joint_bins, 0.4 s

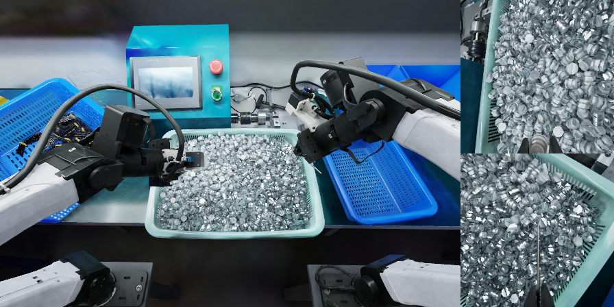R joints 21 79 67 -56 -12 -8, 279 -154 213, 27 33 -90, 54 -83 -14, 3. L joints -27 66 42 -25 20 62, 257 109 188, 40 -58 -71, -89 -5 -46, 15. Camera -23 1 663, 54 1 -84, 1 -100 -1

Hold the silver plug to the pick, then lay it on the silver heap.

99 118 118 132 134 118 0 117 145 139 122 124 100 29
